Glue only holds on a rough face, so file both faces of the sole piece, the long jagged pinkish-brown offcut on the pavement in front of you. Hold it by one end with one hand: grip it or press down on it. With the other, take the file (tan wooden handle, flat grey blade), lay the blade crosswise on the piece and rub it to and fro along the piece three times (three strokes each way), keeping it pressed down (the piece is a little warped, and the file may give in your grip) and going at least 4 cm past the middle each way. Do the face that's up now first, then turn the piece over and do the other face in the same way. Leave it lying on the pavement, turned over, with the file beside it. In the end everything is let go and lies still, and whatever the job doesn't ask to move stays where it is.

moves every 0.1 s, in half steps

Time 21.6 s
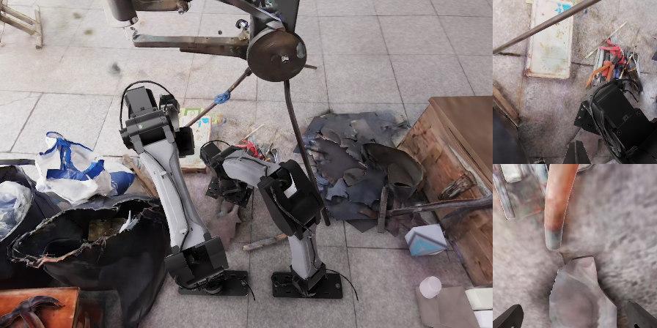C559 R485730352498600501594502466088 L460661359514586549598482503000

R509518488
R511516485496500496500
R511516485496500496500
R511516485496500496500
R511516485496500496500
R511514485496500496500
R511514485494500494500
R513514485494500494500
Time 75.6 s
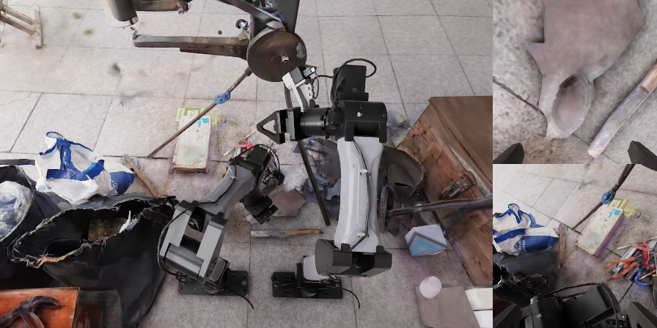C559 R512635359427553542567550554091 L509719337520598495561484423087

R464434506486508539500 L486514511509532528500
R464436504488504537500 L487514513509530528500
R464440502488502537500 L487514513509530528500
R468444501489502533500 L489514513507528526500
R468456495493498528500 L487518515505522522500
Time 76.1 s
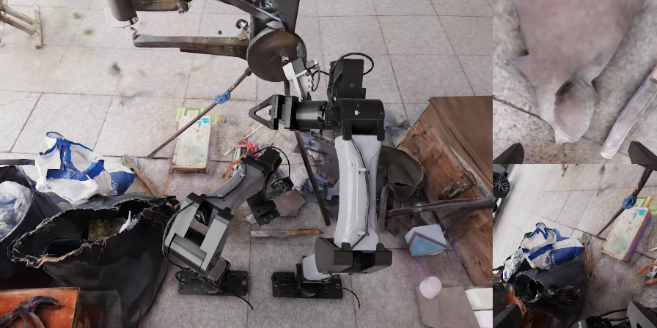C559 R507628360419543540558568544091 L510721338510599497546492411087

R471468489497496522500 L487518517505516520500
R473476485499494518500 L489520517505512518500
R475476479503494514500 L493518518507512516500
R477470473507494512500 L495516520507510514500
R477468469509494512500 L495516524509510514500
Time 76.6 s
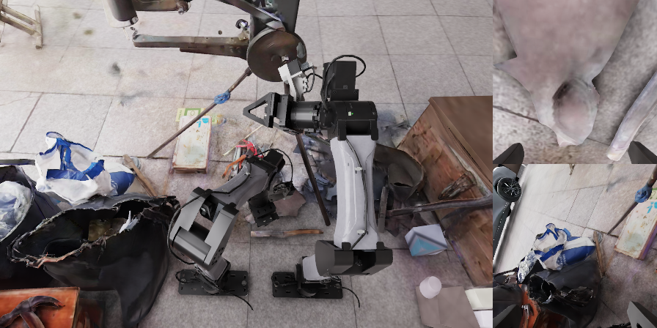C559 R503629359415539536552575540091 L510723338504600495539494408087

R479470471507494512500 L497518526509510512500
R483472477506494510500 L497514526511508512500
R487472483508496508500 L497510524510504510500
R491474484508496508500 L497508524508502510500
R491476484508496506500 L497508522508502508500
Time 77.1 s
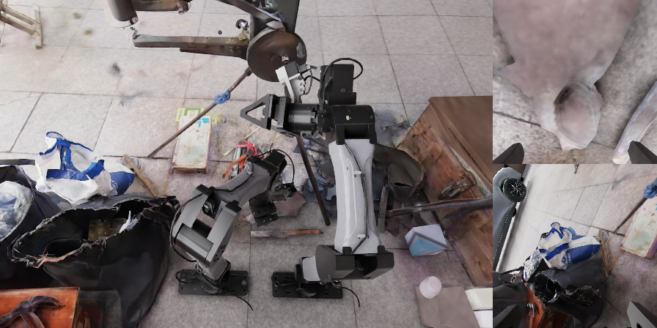C559 R502629358414537535549577540091 L510724338503600496536495407087

R491474482510498506500 L497508522508502508500
R493472484510498506500 L495508520508502508500
R493472482510498506500 L495508518506500508500
R493472484510496504500 L495508518506500508500
R493472484510496504500 L495506518506500508500
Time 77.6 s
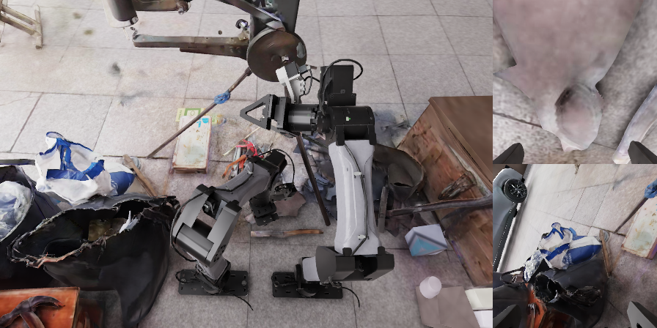C559 R502629358414537535549578540091 L510724339503600496536495407087

R493472484510496504500 L495508518506500508500
R493472484510498504500 L495508518506500508500
R493472484510498504500 L495506518506500508500
R493472484510498504500 L495506518506500508500
R493474484510496504500 L495508518506500508500
R493474484510496504500 L495508518506500508500
R495474486510498504500 L495506518506500508500
R495476486508498504500 L495506518506500508500
R495478488508498504500 L495508518506500508500
R495478488508498504500 L495508518506500508500
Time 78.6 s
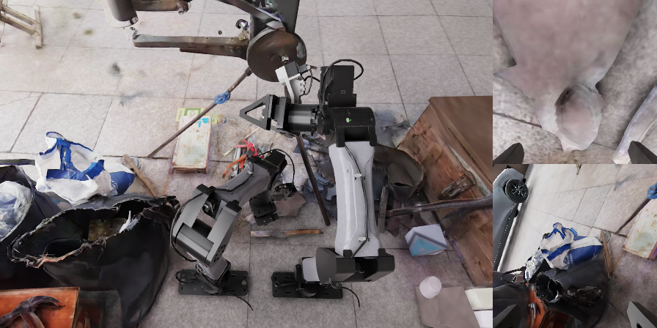C559 R501628357413536535548577541091 L510724339503600496536495407087

R495480488508498502500 L495506518506500508500
R495480488508498502500 L495508518506500508500
R495480488506498502500 L495506518506500508500
R495482488506498502500 L495506518506500508500
R497482488506498502500 L495508518506500508500
R497480488506498502500 L495508518506500508500
R497480488506498502500 L495506518506500508500
R497480488506498502500 L497518518506500508505
R497480488506498502500 L499526520506500508500
R497480488506498502500 L501532520506500508500
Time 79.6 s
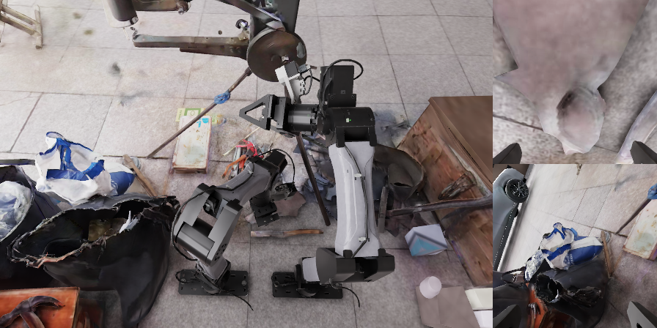C559 R501628357413536535548577541091 L511725339503600497536496407091

R497482488506498502500 L499530516506500508500
R498484490506498502500 L495530512506500510500
R498490492 L490532510504500510500
R498492494 L488538507502500510500
R498494496 L486542503503498512500
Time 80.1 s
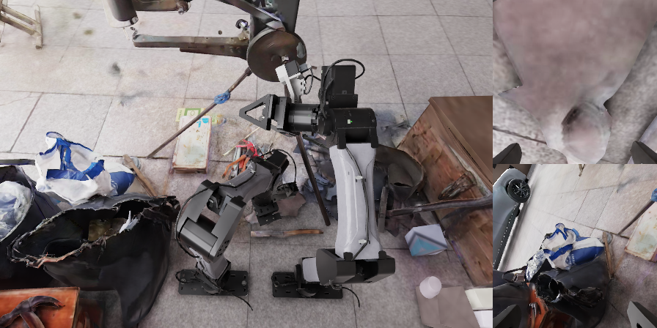C559 R501626356413535535548577543091 L512727341504600498535497406091

R498494496 L486540503503498512500
R498494496 L486532505502498510500
R498494496 L486526505502498510500
R498494496 L484524505502498510500
R500494498 L484524503503498512500
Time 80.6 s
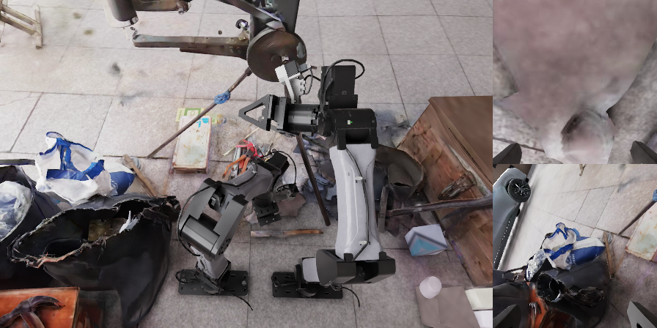C559 R501626356413534535547577543091 L513729341504600499534497406091

L484524501503498512500
L482524501501498512500
L482522501501498512500
L482522501501498512500
L482522501501498512500
L482522501503498512500
L482522501503498512500
L482522501501498512500
L482522501501498512500
L482522501501498512500
L484522501502498510500
L484522501502498510500
L486518501502498510500
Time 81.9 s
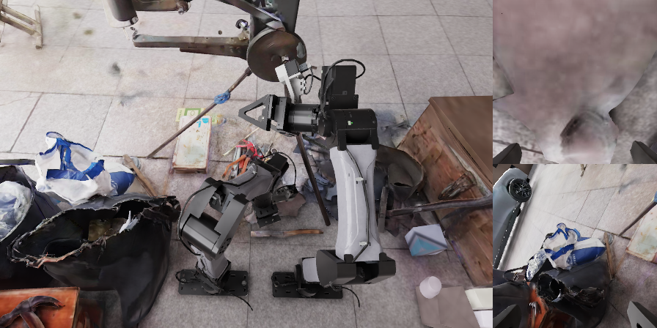C559 R501625356413534535547576544091 L512730341503600499534498406091

L488514503502498508500
L488514503502498508500
L490514502500498508500
L490514502500498508500
L490512502500498508500
L490510502502498506500
